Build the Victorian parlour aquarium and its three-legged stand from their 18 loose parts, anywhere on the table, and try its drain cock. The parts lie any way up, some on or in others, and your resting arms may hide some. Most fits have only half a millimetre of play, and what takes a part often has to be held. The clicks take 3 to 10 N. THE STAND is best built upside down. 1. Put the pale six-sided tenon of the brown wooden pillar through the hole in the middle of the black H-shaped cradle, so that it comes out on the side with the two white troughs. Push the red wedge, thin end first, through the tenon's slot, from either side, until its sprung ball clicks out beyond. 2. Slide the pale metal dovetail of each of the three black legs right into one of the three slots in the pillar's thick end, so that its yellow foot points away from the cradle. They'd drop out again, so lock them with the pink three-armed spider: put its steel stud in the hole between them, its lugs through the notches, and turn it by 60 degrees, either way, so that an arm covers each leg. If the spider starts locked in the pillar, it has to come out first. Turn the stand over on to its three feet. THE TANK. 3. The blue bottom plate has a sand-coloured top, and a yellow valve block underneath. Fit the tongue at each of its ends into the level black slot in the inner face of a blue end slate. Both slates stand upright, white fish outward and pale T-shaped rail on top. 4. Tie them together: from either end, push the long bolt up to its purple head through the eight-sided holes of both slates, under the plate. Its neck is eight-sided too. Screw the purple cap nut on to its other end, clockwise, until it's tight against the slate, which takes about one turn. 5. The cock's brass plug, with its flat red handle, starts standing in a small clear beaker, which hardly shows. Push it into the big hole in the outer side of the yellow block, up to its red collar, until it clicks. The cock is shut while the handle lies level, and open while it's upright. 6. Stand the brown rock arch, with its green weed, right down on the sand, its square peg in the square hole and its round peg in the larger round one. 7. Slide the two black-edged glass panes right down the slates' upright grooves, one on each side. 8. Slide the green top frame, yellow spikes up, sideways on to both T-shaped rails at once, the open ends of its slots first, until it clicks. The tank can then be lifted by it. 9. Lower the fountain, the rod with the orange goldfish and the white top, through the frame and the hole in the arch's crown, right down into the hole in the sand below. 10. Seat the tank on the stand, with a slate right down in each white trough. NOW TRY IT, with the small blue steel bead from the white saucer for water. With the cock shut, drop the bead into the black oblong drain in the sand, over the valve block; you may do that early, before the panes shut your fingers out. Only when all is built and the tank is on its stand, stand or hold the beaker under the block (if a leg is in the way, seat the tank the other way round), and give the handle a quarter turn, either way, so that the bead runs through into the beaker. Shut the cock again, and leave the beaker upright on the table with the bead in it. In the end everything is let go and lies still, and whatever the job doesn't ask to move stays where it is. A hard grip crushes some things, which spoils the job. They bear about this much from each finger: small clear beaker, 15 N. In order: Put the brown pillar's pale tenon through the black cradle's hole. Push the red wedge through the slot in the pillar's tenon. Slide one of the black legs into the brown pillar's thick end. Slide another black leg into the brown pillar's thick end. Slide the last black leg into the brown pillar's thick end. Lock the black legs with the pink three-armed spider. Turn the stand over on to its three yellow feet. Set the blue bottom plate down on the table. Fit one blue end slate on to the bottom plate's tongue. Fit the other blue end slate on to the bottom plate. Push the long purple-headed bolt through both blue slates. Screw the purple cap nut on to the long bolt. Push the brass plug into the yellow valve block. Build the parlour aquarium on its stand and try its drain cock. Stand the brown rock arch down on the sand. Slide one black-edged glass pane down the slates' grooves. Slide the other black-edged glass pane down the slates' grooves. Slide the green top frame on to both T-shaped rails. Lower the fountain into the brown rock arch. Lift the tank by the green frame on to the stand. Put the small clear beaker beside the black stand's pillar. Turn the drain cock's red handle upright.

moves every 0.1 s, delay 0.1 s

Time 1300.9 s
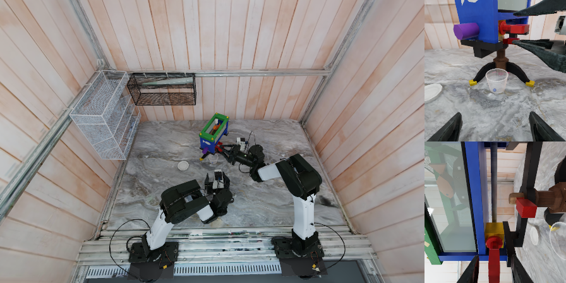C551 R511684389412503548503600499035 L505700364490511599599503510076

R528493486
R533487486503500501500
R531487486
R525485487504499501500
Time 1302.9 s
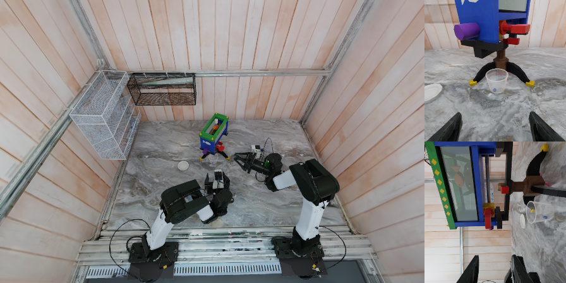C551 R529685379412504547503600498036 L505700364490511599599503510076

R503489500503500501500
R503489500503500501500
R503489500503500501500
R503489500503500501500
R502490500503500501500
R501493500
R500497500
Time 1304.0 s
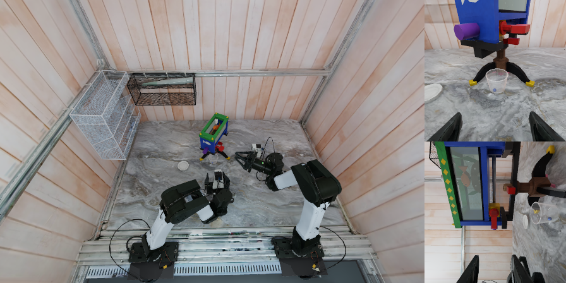C551 R530682379412502547503600500036 L505700364490511599599503510076

hold
hold
hold
hold
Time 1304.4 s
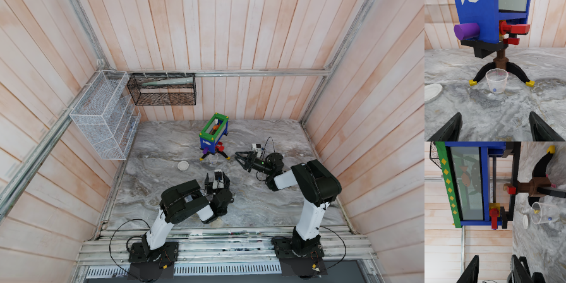C551 R530682379412502547502600500036 L505700364490511599599503510076

hold
hold
hold
hold
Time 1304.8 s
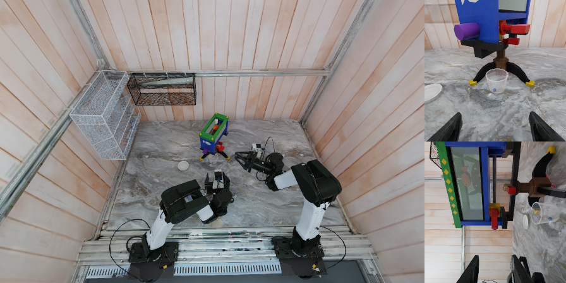C551 R530682379412502548502600500036 L505700364490511599599503510076

done
